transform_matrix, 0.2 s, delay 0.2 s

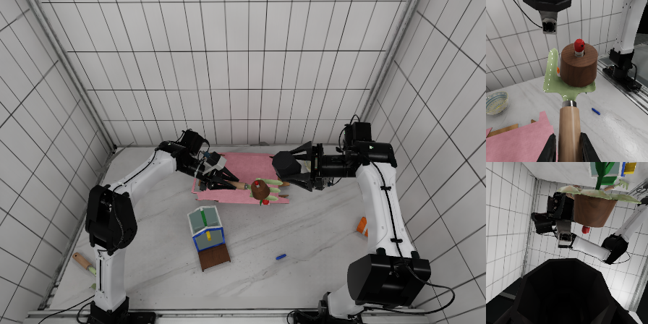R 303 -178 380, 21 94 -26, -97 17 -20, 65. L 345 -25 249, -28 -93 -23, -95 31 -10, 23. Camera -130 -64 898, 66 1 -75, 0 -100 -1
right matrix: 0.141 -0.966 0.215 0.303 -0.297 0.166 0.940 -0.178 -0.944 -0.197 -0.264 0.380; gripper: 0.065
left matrix: -0.165 -0.946 -0.278 0.345 -0.194 0.307 -0.932 -0.025 0.967 -0.100 -0.234 0.249; gripper: 0.023

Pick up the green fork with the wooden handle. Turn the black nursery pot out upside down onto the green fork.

right matrix: 0.078 -0.941 0.328 0.284 -0.496 0.248 0.832 -0.224 -0.865 -0.228 -0.448 0.336; gripper: 0.024
left matrix: -0.183 -0.948 -0.262 0.350 -0.202 0.297 -0.933 -0.025 0.962 -0.118 -0.246 0.249; gripper: 0.000
